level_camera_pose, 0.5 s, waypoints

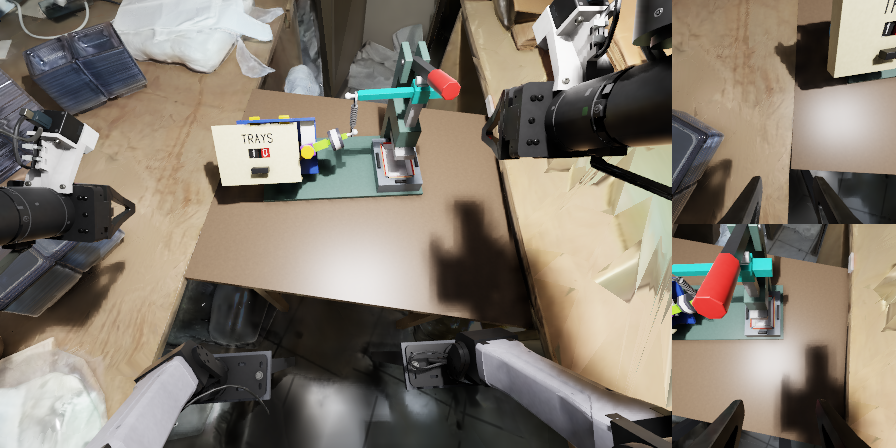R 218 266 243, -3 82 58, 100 0 6, 54. L -318 373 192, 5 85 52, 100 0 -8, 38. Camera 599, 1 91 41, 100 -1 0
R555567311497582558600500506054 L420593298505585552600500492038

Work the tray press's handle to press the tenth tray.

R554567311497582557600500506055
